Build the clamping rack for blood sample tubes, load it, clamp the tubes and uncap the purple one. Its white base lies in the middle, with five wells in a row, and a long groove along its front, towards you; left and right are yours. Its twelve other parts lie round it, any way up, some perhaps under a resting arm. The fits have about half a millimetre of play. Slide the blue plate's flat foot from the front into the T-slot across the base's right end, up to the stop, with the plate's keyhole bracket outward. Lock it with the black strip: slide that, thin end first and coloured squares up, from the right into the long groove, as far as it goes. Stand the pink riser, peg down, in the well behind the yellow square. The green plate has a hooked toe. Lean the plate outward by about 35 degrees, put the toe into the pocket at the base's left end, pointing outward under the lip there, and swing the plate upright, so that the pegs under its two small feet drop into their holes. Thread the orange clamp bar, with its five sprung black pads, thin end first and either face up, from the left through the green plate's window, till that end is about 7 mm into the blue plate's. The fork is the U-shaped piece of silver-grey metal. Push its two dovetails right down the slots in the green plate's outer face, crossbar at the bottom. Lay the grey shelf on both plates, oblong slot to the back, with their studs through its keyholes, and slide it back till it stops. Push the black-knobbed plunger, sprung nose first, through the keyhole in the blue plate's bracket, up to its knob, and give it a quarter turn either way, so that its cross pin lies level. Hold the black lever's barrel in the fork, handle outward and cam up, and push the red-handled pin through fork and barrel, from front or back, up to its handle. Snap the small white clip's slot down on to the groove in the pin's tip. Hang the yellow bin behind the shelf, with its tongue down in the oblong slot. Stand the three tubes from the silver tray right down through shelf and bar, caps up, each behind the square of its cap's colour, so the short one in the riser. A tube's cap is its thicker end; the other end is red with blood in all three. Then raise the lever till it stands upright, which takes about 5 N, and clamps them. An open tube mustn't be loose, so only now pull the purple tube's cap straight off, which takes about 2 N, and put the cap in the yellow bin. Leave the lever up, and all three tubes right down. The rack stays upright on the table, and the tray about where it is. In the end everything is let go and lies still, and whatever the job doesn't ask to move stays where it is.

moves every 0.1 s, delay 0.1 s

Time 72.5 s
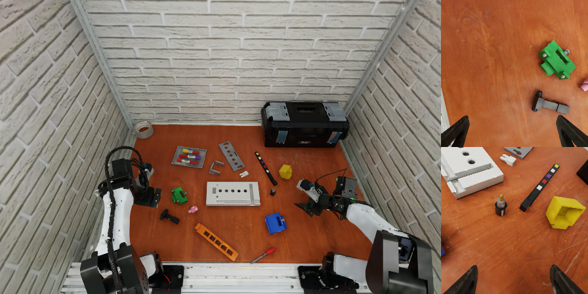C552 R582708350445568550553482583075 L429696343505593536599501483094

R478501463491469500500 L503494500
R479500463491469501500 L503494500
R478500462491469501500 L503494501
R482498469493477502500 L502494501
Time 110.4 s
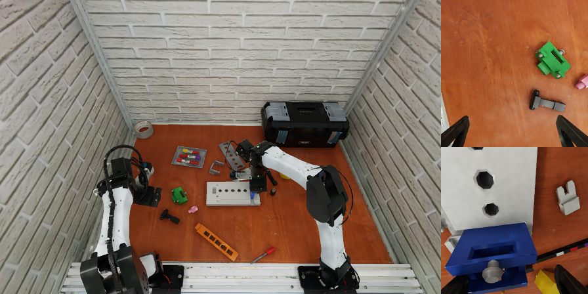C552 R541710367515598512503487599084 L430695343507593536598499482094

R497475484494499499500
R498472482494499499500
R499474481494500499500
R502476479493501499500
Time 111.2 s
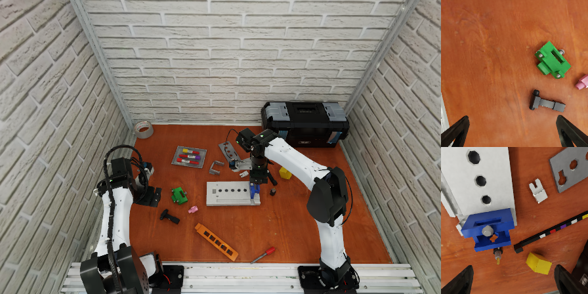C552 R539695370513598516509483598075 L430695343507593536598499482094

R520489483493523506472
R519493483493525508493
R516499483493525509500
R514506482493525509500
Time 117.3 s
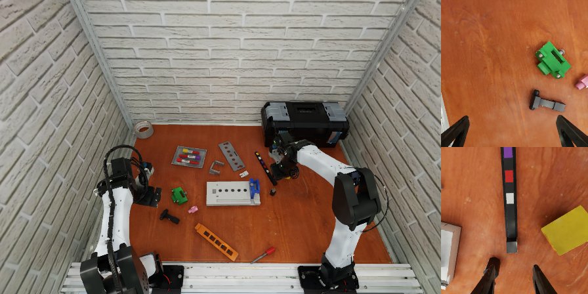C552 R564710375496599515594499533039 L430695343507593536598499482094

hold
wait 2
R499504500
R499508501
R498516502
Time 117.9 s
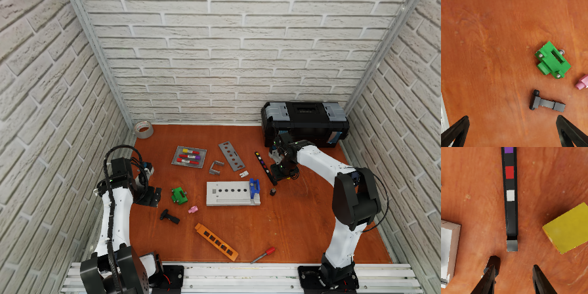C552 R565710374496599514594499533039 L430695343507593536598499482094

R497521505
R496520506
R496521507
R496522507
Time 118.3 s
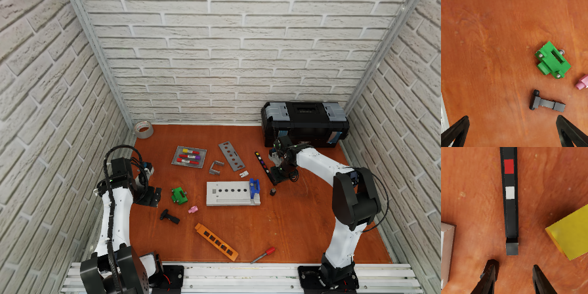C552 R565714374496599515594499533039 L430695343507593536598499482094

R496524505
R496524504
R496521504
R497520504
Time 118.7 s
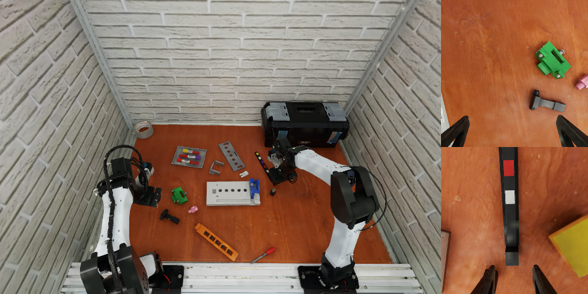C552 R564717374496599515594499533039 L430695343507593536598499482094

R497520503
R497521503
R497518502
R498516502
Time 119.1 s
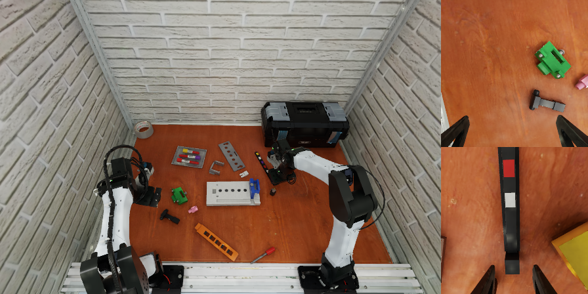C552 R564720375496599516594499533039 L430695343507593536598499482094

R498513502
R498513501
R498513501
R498513501
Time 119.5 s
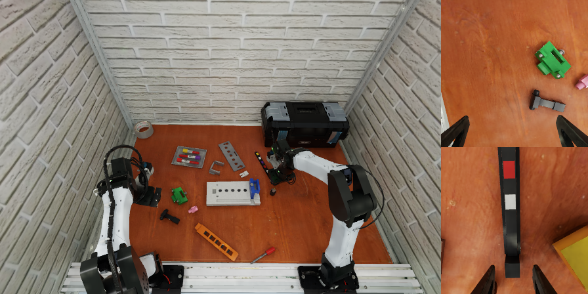C552 R564720375496599516594499533039 L430695343507593536598499482094

R498513500
R498513500
R499513500
R499513500
R499513500
R498512501
R498512501
R498510501
R498507501
R499506502
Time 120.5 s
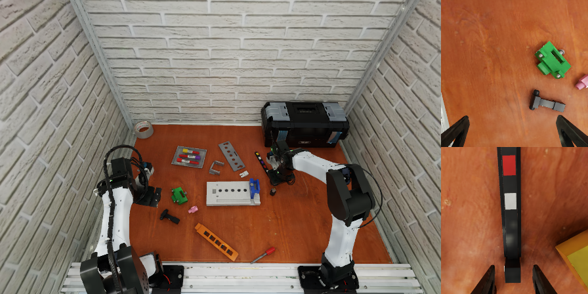C552 R564722375496599515594499533039 L430695343507593536598499482094

R498506501
R499506501
R499506501
R499506501
R499506501
R499506501
R499506501
R499505501
R499502501
hold
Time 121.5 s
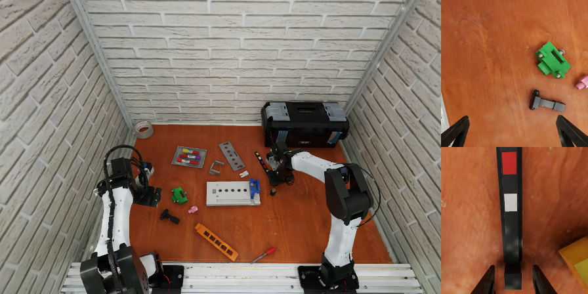C552 R564723375496599514594499533039 L430695343507593536598499482094

hold
hold
R499500501500500501462
R500500501500500501462
R500500501500500501484
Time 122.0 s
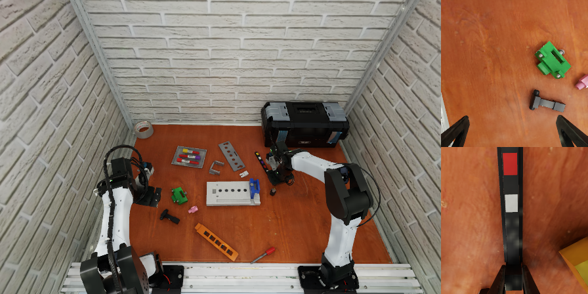C552 R563723375496599514594499534016 L430695343507593536598499482094

R500500501500500500486
R500500501500500500486
R500500501500500500486
R500497501 L506501499501501500500
R500494501 L512503498502501500500
R500488500 L525505495504502500500
R500482500 L536507493505503499500
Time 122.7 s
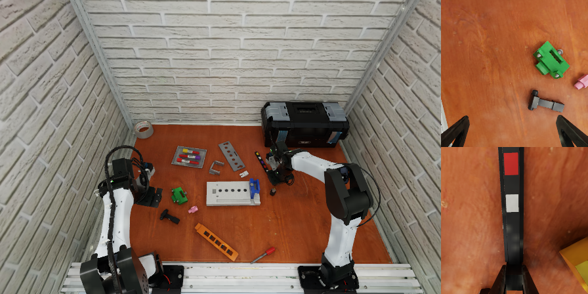C552 R563723375496599514594499534015 L432695342508593537598499481094

R500481501 L529505495505501499500
R500477502 L528505496505499499500
R500473502 L530506497506498500500
R501468502502499501490 L538508495507500500500
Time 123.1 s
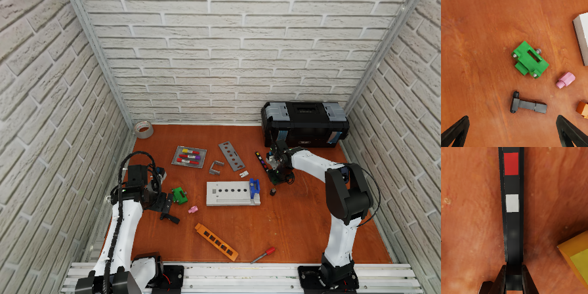C552 R564721375497599512594499534015 L443697340511591540597499475094

R501471502 L525505498506498500500
R503465501503497501490 L523504500506496500500
R505460500503496501490 L526505501507496500500
R507454500503494501490 L537508497507498500500
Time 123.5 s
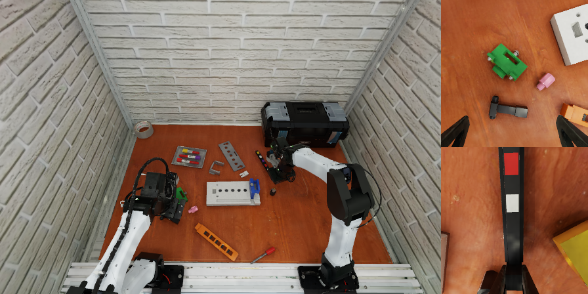C552 R564717374497599511594499534015 L455699337513589544596500470094

R506460501503495501490 L525505499506496499500
R510458498502493501490 L523503502507494499500
R514455495501491500490 L525503503509494499500
R517449493501489500490 L536506499509497499500
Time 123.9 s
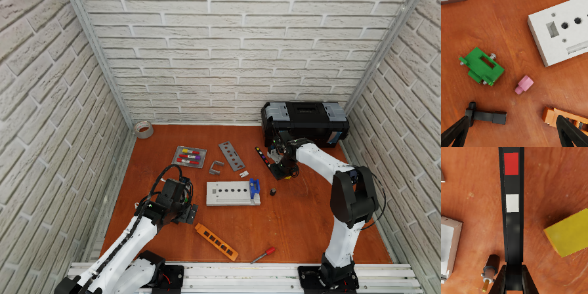C552 R565709375496599511592499539015 L466702335515587547594501467094

R513455495502491500490 L525504501508496499500
R514455492502488500490 L524504504508494499500
R516457489500486500490 L527504503509494499500
R520453487500484499490 L537507500509497499500
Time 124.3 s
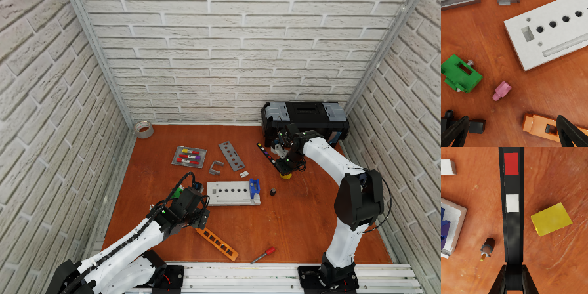C552 R568699374496599510588499547015 L477704333518584551593503464094

R516459489501487500490 L526505502508496499500
R516462487501486500490 L525503504509495498500
R516466485500484500490 L529503504510495498500
R519465484500482500490 L538505500510497498500
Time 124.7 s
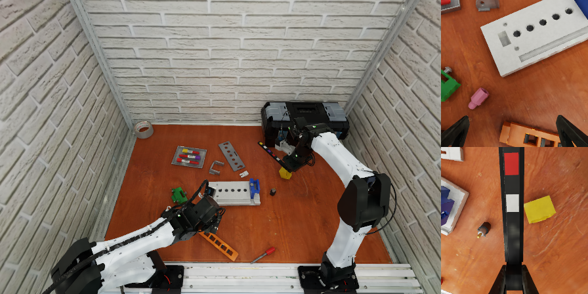C552 R573691373496600509582499558015 L487706331519582554592505461094

R516469487501486501490 L528503502508497498500
R515471486502485501490 L530497505510496496500
R515474485501483501490 L536493506511497494500
R517475484501481501490 L546496503512499495500
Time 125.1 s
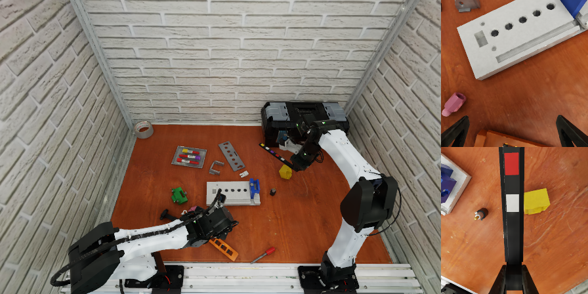C552 R578686370495600507573499568015 L496711328519580557591508459094

R514477487502485502490 L535494504510498495500
R513480486502484502490 L535494505510497495500
R512482485502483502490 L538493504511497495500
R514484483502481502490 L546497500511499496500
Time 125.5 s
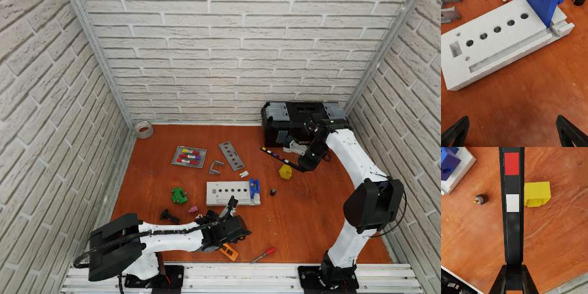C552 R582684368494600505563500577015 L508712327522576561590509457094

R512486485502485502490 L534496501509499496500
R512492482501484502490 L533496503509498495500
R511497481500483503490 L536496502510498495500
R514500479500481503490 L546499499511500496500
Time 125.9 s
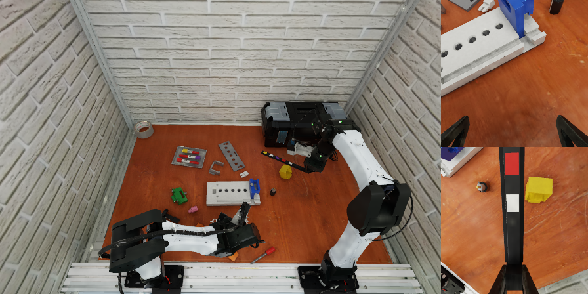C552 R586683366493600504552500586015 L519714325525572565589510455094

R510496485502485503490 L534498500509500497500
R511503484503482503490 L533497501509499497500
R512511483503479504490 L535497501510499496500
R510511483503482503490 L532498500509499497500
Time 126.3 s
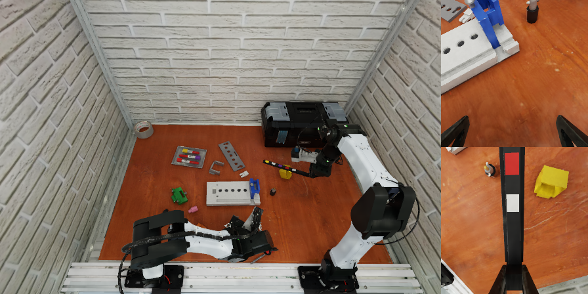C552 R590686361491600501539502592015 L530715324528568568587511453094

R511516486504482503490 L524499499508499498500
R509521489505481504490 L516497502507498498500
R508523488505481504490 L514496503506498498500
R509526490505482504490 L510497502505498499500
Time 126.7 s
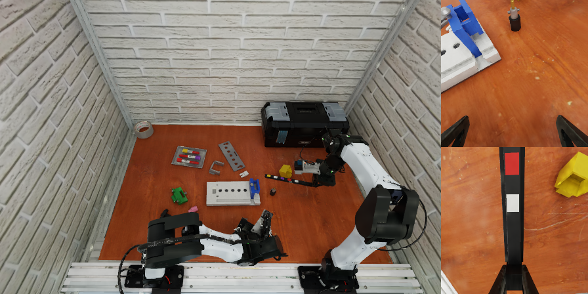C552 R594695356489599498523504597015 L538716322530565570587512452094

R507528493506483504490 L506497502505498499500
R506529494506484504490 L503497503505498500500
R504527496506487504490 L502498503504498500500
R501523499506490503490 L502498503504498500500
